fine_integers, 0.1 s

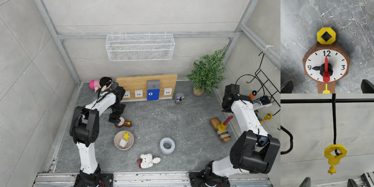R 238 -542 252, -16 -92 -35, -99 16 1, 46. L 351 198 63, 1 0 -100, 96 -26 0, 94. Camera -132 49 879, 65 0 -76, -1 -100 -1
23849,-54213,25176,13280,-15481,9077,4623,35064,19805,6258,24963,19067,107,9411

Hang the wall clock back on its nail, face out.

23504,-51160,26726,12970,-15386,8939,4582,35130,20012,2128,25015,19086,62,9440
